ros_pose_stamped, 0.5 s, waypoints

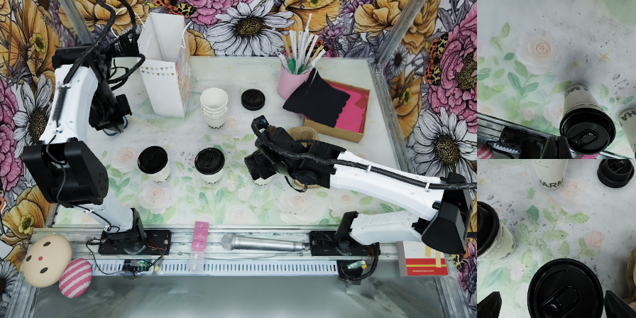R 206 -54 171, 56 33 -76, 51 -86 0, 88. L 270 339 201, -1 0 -100, 41 -91 0, 5. Camera -183 24 889, 46 -2 -89, 0 -100 2
right_pose: {position: {x: 0.2065, y: -0.0541, z: 0.1708}, orientation: {x: -0.905, y: -0.248, z: -0.333, w: 0.093}}
right_gripper: {position: 0.0877}
left_pose: {position: {x: 0.2697, y: 0.3392, z: 0.2010}, orientation: {x: 0.978, y: 0.207, z: -0.004, w: 0.001}}
left_gripper: {position: 0.0046}

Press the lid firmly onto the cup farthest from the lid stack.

right_pose: {position: {x: 0.1538, y: 0.0749, z: 0.1829}, orientation: {x: -0.858, y: -0.241, z: -0.439, w: 0.116}}
right_gripper: {position: 0.0942}
left_pose: {position: {x: 0.2231, y: 0.2635, z: 0.1799}, orientation: {x: 0.959, y: 0.273, z: -0.073, w: 0.016}}
left_gripper: {position: 0.0048}
